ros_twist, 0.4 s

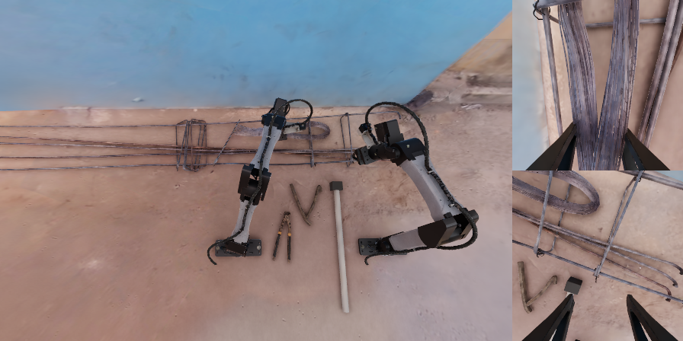R 370 -201 181, 27 10 -96, 35 -94 0, 69. L 514 111 79, 25 -25 -93, -97 -6 -25, 51. Camera 70 229 1076, 25 0 -97, -1 -100 0

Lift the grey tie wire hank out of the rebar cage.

right_twist: {linear: {x: 0.000, y: 0.000, z: 0.000}, angular: {x: 0.00, y: 0.00, z: 0.00}}
right_gripper: {position: 0.070}
left_twist: {linear: {x: -0.003, y: 0.051, z: -0.006}, angular: {x: 0.00, y: 0.00, z: 0.00}}
left_gripper: {position: 0.011}
